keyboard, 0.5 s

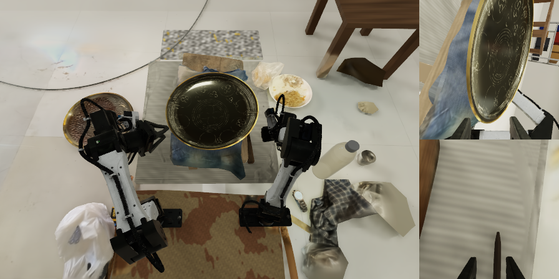R 289 979 560, -13 80 59, 98 1 20, 28. L -142 661 371, 69 48 55, 37 -88 31, 36. Camera 1016, 1 89 46, 100 -1 0

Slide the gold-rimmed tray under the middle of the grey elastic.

R> d1 r15 s2 L> x1
